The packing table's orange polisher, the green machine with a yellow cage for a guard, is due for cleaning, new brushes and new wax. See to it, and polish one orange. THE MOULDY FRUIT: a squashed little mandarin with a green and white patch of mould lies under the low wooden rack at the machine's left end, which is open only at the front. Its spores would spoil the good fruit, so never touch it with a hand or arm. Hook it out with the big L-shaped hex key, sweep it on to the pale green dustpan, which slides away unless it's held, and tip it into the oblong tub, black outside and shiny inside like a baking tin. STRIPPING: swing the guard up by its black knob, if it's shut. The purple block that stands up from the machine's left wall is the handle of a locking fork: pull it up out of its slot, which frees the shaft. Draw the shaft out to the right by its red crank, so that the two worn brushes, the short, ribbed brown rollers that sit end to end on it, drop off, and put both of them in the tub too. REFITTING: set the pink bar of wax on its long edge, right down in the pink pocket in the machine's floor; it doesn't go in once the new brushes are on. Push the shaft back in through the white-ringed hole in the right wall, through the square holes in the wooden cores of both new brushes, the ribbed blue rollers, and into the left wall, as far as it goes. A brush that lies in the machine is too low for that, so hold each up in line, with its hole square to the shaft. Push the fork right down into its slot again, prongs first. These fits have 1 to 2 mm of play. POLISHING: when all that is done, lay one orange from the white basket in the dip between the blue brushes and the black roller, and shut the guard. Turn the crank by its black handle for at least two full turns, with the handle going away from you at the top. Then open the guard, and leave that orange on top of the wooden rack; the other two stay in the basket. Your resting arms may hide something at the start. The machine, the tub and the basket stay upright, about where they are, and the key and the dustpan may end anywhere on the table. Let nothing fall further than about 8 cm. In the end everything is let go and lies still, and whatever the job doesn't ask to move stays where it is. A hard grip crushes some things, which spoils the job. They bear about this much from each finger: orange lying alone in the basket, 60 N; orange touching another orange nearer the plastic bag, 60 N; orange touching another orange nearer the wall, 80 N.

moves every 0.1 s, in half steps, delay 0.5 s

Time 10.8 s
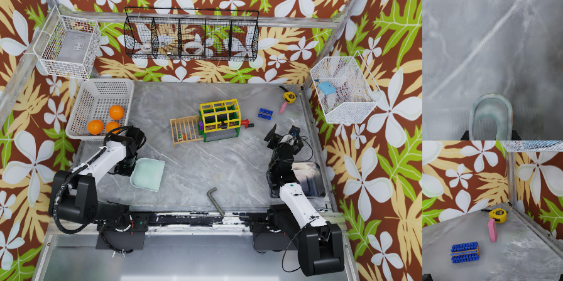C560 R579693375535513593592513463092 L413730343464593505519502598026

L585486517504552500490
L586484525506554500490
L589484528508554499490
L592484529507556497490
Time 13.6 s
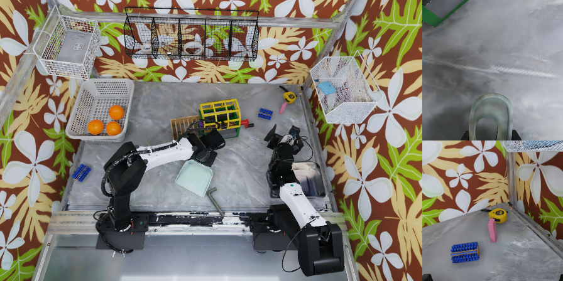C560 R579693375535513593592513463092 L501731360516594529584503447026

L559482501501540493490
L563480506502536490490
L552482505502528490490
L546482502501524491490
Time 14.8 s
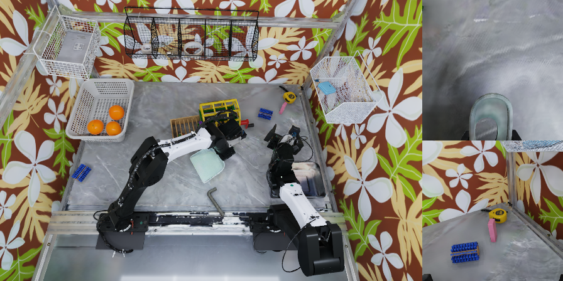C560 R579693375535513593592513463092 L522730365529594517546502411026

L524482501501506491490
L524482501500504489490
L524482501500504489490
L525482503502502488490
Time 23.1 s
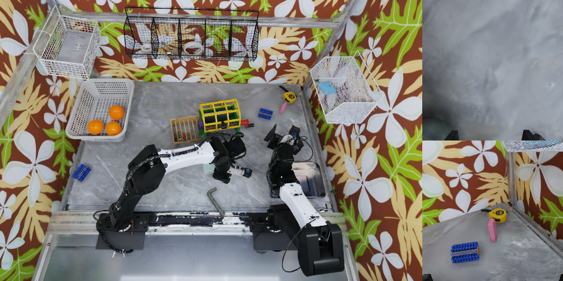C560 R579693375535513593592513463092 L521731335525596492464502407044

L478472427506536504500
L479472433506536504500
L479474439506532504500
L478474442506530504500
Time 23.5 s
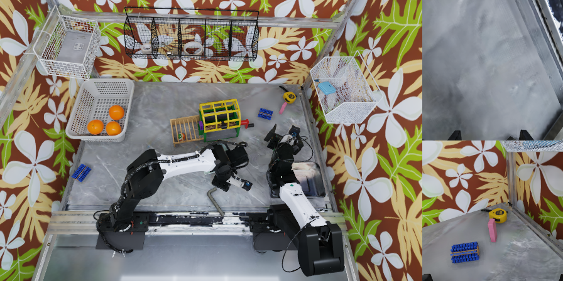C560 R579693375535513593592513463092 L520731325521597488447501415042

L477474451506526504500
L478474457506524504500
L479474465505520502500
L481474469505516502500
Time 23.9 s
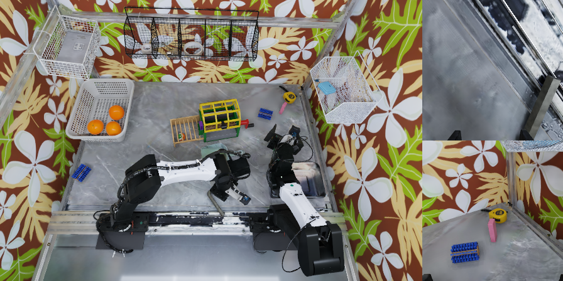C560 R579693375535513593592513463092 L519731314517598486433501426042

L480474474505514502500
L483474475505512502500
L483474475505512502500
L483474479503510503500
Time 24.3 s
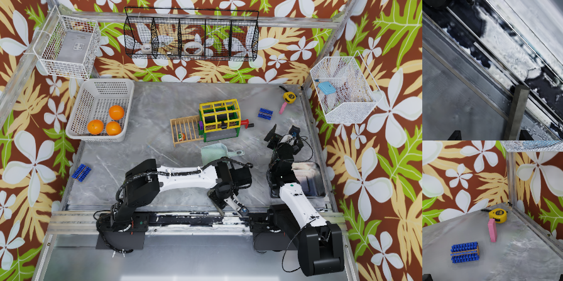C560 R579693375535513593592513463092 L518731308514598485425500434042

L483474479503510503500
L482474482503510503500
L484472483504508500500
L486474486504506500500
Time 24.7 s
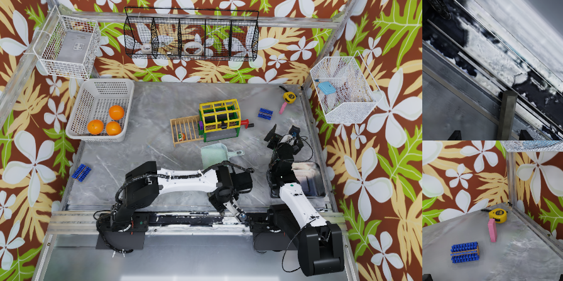C560 R579693375535513593592513463092 L517732305512598485421500439042

L487472490
L486474493
L486474493
L486472493
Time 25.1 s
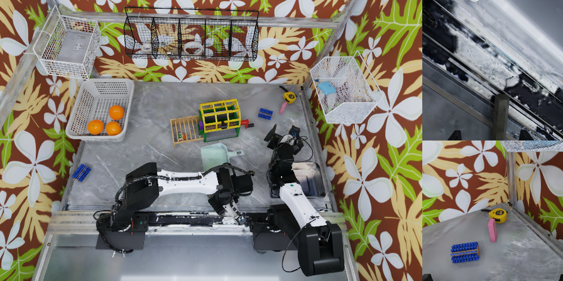C560 R579693375535513593592513463092 L517732303510598484419499442042

L486472493
L486472493
L486472493
L486472493
L488476492
L491488495
L495500498
L496506500
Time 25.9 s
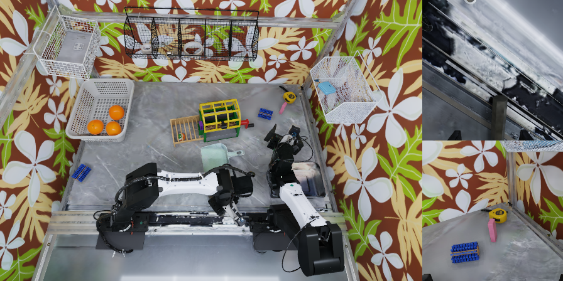C560 R579693375535513593592513463092 L516731302510598485418499442042

L497506499
L497506499
L497506499
L497506499
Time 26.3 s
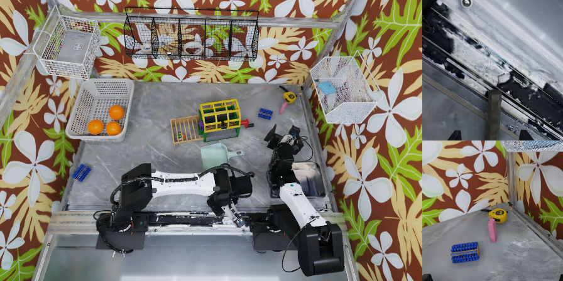C560 R579693375535513593592513463092 L515727302511598486418501443042

L497504499
L498504501
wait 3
L500504500
hold
L499520498
L500534496500502500500
L502550495500504500492
L509552496501504497492
L516550498500504496495
L516540498
L515540500
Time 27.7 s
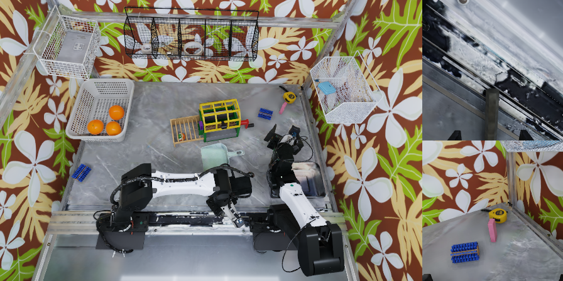C560 R579693375535513593592513463092 L514729301509599486418499443042

L513540499
L510544498
L508544499
L508540499
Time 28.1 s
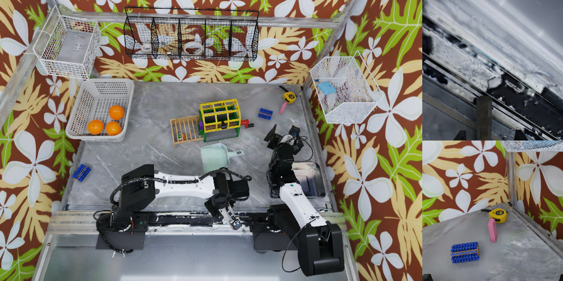C560 R579693375535513593592513463092 L513734301510598486417500445034

L508538499
L508538499
L508536499
L508532499
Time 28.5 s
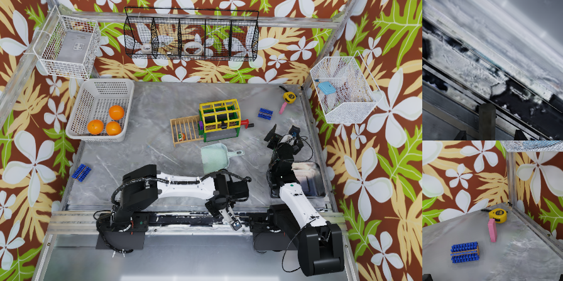C560 R579693375535513593592513463092 L514737301510598486417501445034

L506526500
L506524498
L504524498
L504524498
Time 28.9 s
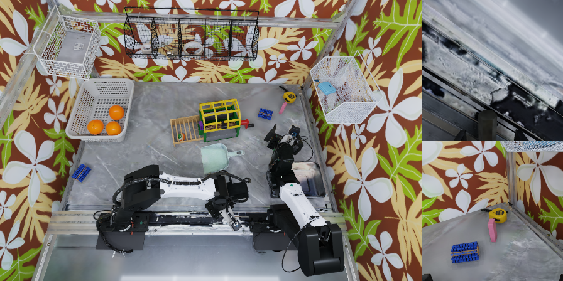C560 R579693375535513593592513463092 L514740301511598486417501445034

L504522498
L504522498
L504522498
L504522498
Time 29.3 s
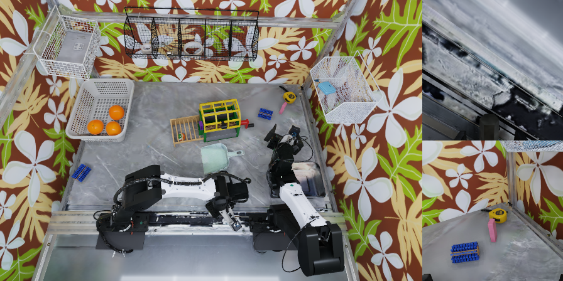C560 R579693375535513593592513463092 L514740301511598486417502445034

L504522498
L504522498
L504520498
L504512498
L504504498
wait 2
L504502498500500500495
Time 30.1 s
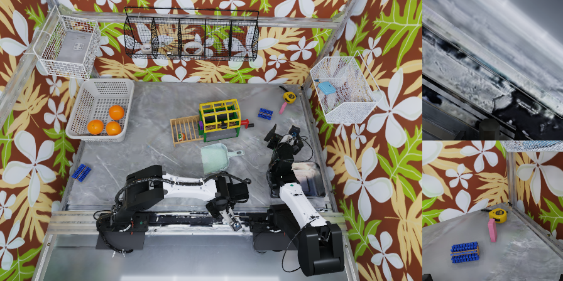C560 R579693375535513593592513463092 L514743301510598486417500445034

L504502498500500500495
L504502498500500500495
L504502500499500498495
L504502500499500498495
L507502501499500498495
L503502501500500500495
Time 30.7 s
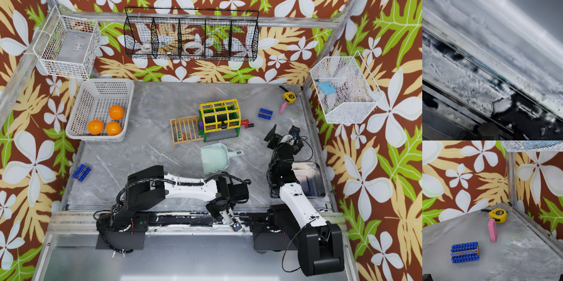C560 R579693375535513593592513463092 L514743300509599486416500445030

L503502501500500500495
L503502501500500500495
L503502503500498500495
L503502503500498500495
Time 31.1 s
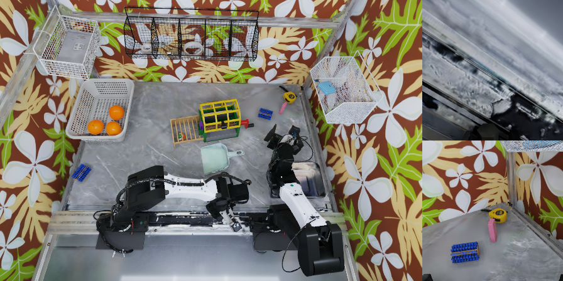C560 R579693375535513593592513463092 L514743300510598486416500445024

L505502502500500500495
L505502502500498500495
L505502502500498500495
L506486508500494500509
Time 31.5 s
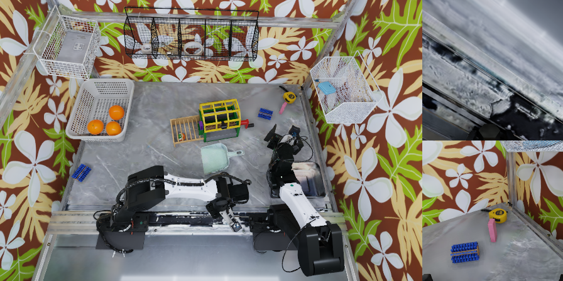C560 R579693375535513593592513463092 L514743300509598485416500445017

L507472512500490500500
L507446523499480498500
L509422533501474497500
L503408544501468497500
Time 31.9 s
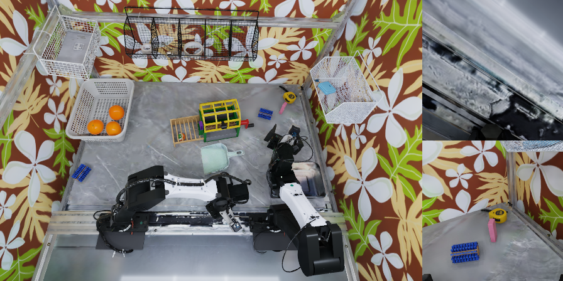C560 R579693375535513593592513463092 L514743300509598485416500445016

L493398555501464497500
L479396563500464494500
L469396565496464491500
L459406563491464484500
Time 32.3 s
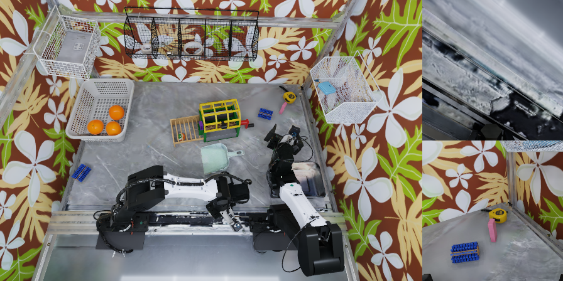C560 R579693375535513593592513463092 L515740301509599485418499442016

L453416559486466478500
L443434552480472474500
L444444547479478470500
L449456545479488465500
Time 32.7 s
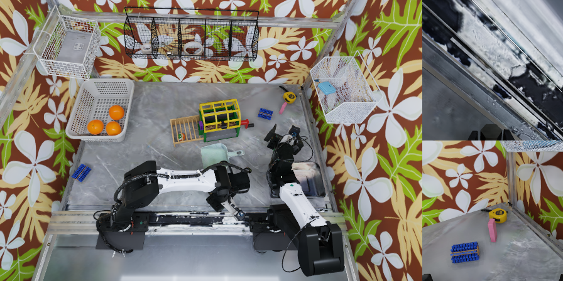C560 R579693375535513593592513463092 L513731309511598486428498430016

L451462544479496461500
L452472541481502458500
L454478541482504458500
L457488537483508455500
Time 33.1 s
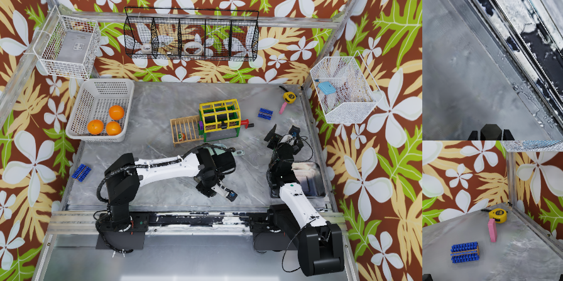C560 R579693375535513593592513463092 L503723319520596482441497419016

L461494536485508454500
L466504533488508455500
L470512532489508459500
L478522526495510467500
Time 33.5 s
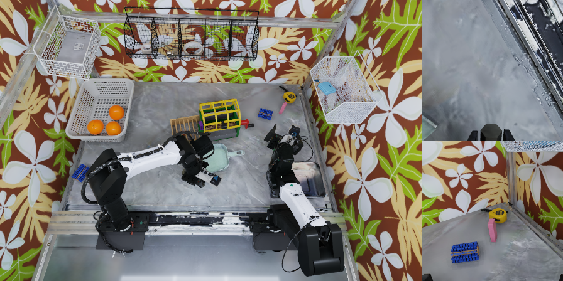C560 R579693375535513593592513463092 L491724327533590473446494416016

L481532523497508477500
L492518512499506483500
L495518513500504485500
L494520511499502487500
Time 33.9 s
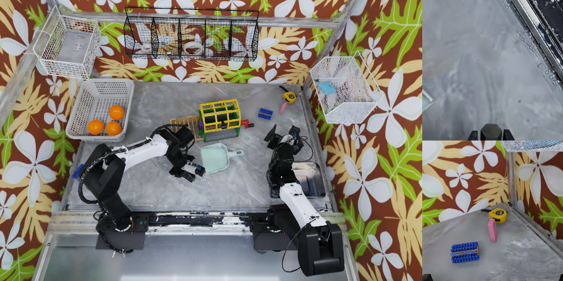C560 R579693375535513593592513463092 L482728334546582466446496416016

L494520511498500490500
L495520509497500493500
L499514507497500493500
L498514505497498493500
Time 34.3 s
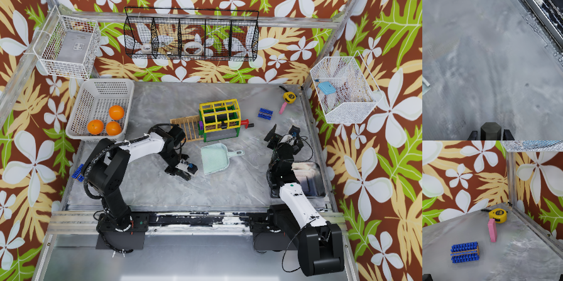C560 R579693375535513593592513463092 L479734336550579464443498418016

L498514505497498493500
L498510505497498493500
L500510504497498493500
L500510504497496493500
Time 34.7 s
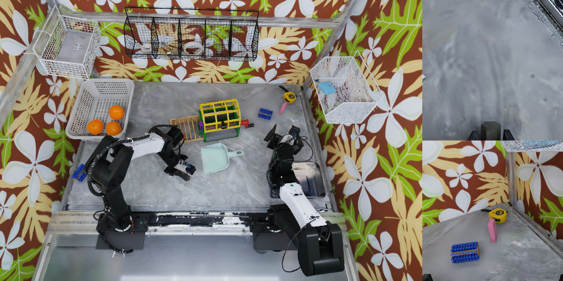C560 R579693375535513593592513463092 L477738338550579464442499419016

L499512503498496494500
L499512503
L497510503
L494512502
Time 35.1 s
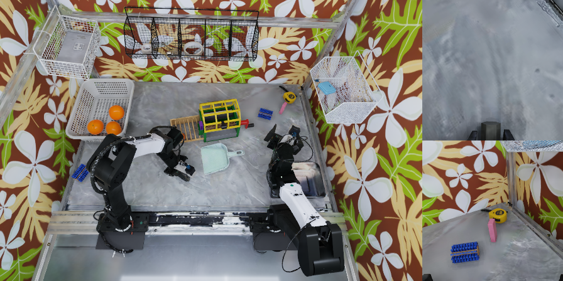C560 R579693375535513593592513463092 L477741338550578463442500419016

L494512502
L494512502
L494512502
L494512502
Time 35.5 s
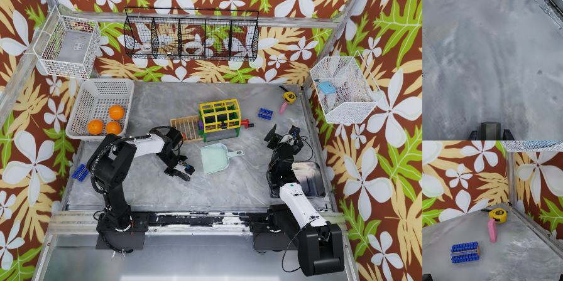C560 R579693375535513593592513463092 L477741338553577464442501418016

L494512502
L494510502
L493510503
L493510503
L496506502499500503514
L500502500501500502513
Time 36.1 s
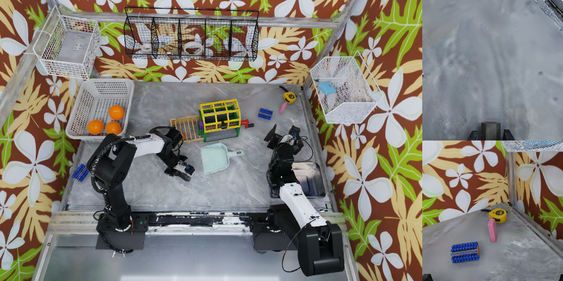C560 R579693375535513593592513463092 L478741338554576463442501418016

L499494498504500505509
L500486500507500506500
L498478501514498518500
L496472502521498530500
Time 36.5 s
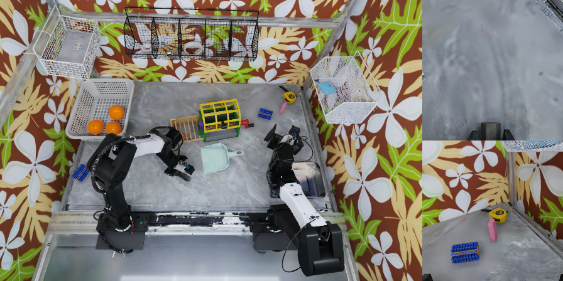C560 R579693375535513593592513463092 L478741338553576463442501418022

L494472502527498539500
L492474508530494542500
L492478512531492543500
L489480515532490545500
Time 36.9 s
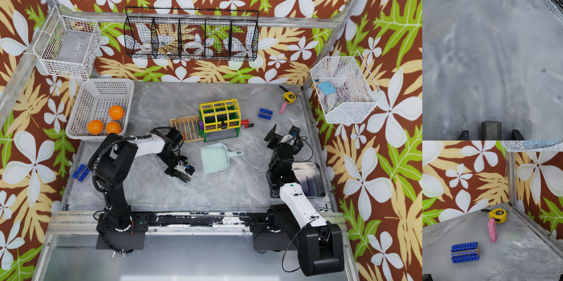C560 R579693375535513593592513463092 L477742338551578465442501419030

L490480517534490545500
L488478518536490546500
L488478518536490546500
L485478517536490546500
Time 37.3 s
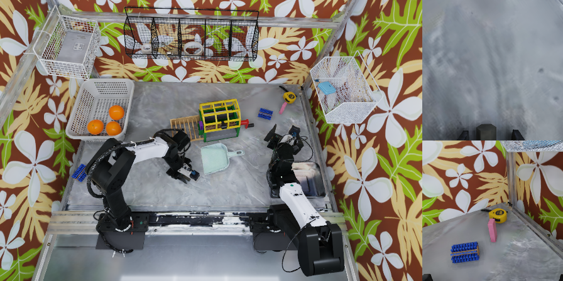C560 R579693375535513593592513463092 L478742337534591475439501421030

L484482518534490546500
L480488515533488547500
L479492513531488543500
L479492513529490540500
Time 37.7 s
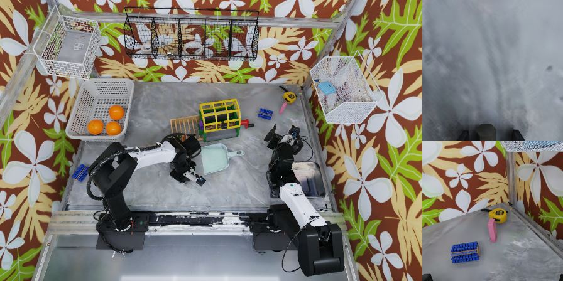C560 R579693375535513593592513463092 L478742337512599490438500421030

L481494512526490532500
L486496512522492528500
L488494512517492519500
L488498512513492516500
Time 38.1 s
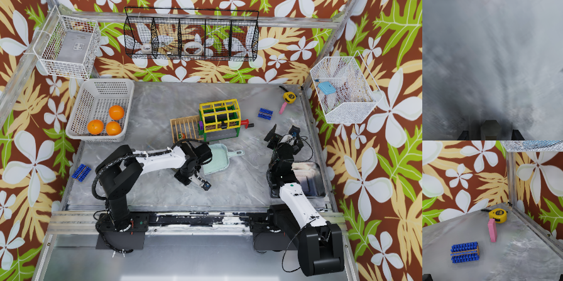C560 R579693375535513593592513463092 L478742338491599506438500421030

L488500512512492512500
L489500509509494511500
L489500509508494508500
L489500509505496507500
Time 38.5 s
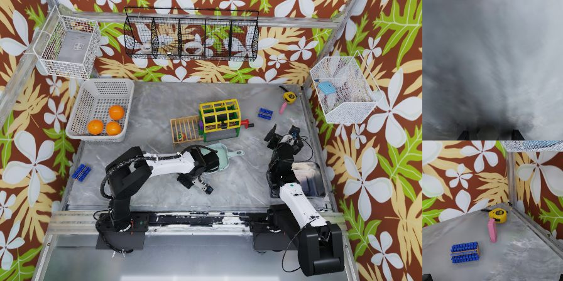C560 R579693375535513593592513463092 L477743338479596515439499421030

L489500509505496507500
L489500509505496507500
L489500509505496507500
L489500509505496507500
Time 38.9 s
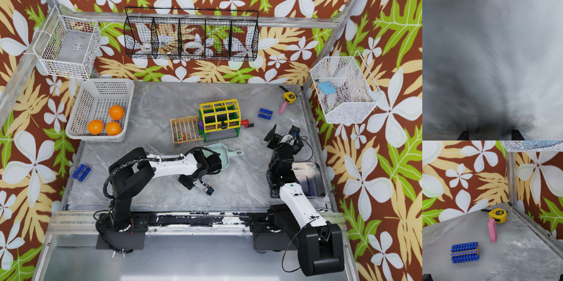C560 R579693375535513593592513463092 L477743338476595518440500420030

L489500509505496507500
L489500509505496507500
L490500506502496506500
L492500506
L493500503
L493500503
L493500503502498504492
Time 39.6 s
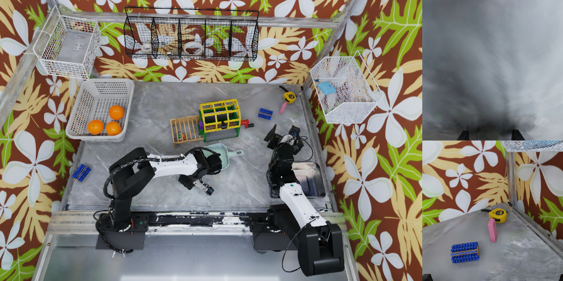C560 R579693375535513593592513463092 L477743339475595519440500420030

L493500503502498504492
L495500504501498502484
L497500503501498502485
L500500504500498500488
L500500504500498500489
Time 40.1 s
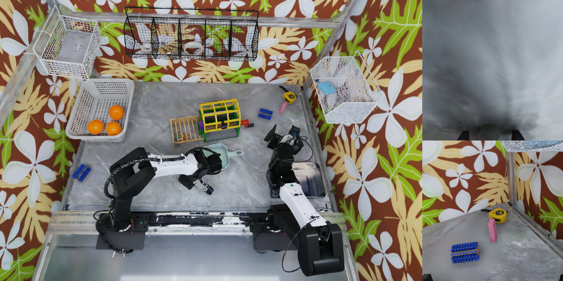C560 R579693375535513593592513463092 L476743339474595519440500420027

L500500504500498500493
L500500504500498500493
L500500504500498500493
hold
